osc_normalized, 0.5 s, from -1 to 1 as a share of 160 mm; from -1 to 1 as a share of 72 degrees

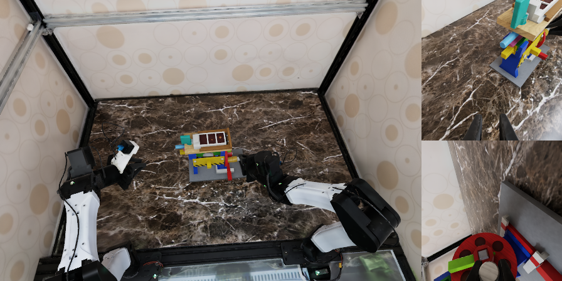R 333 -105 90, 77 37 -52, -56 -1 -83, 15. L 278 253 201, 57 -63 -53, -74 -67 0, 19. Camera -113 46 927, 54 -4 -84, -7 -100 0

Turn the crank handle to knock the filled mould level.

[0.034, -0.008, -0.086, -0.016, 0.031, 0.007, 0.72, 0.000, 0.000, 0.000, 0.000, 0.000, 0.000, 0.60]
